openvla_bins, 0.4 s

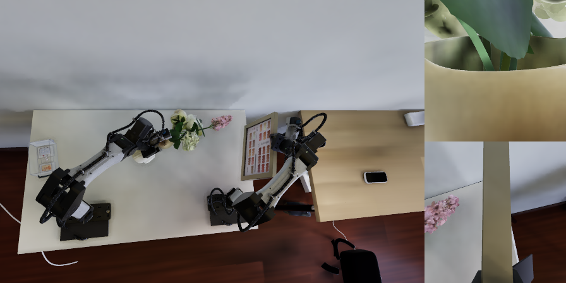R 257 -19 1017, -30 -40 87, 89 22 41, 19. L -241 14 1074, 36 6 93, 40 89 -21, 53. Camera 1158, 19 -25 -95

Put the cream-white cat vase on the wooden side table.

128 128 128 128 128 128 0 132 129 124 141 152 111 135
